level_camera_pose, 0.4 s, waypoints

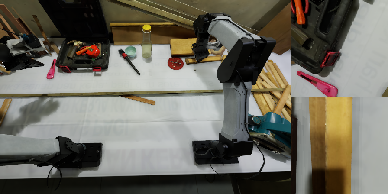R 343 504 464, 34 94 8, 11 4 -99, 39. L -455 335 296, 12 88 46, 40 38 -84, 35. Camera 539, 0 93 36, 100 0 0
R586626366534594508511504401039 L386584324512588546540538416035

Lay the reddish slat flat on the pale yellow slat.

R585617365534594509512505401041 L386584324512588546540538416036
